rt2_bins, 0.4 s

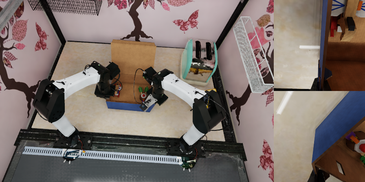R 221 -131 96, -1 0 -100, 70 71 0, 2. L 233 144 94, -2 1 -100, -3 -100 0, 6. Camera -184 -35 915, 50 1 -87, 6 -100 2

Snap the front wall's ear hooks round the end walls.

0 128 128 128 128 128 128 255 128 128 128 128 128 128 255
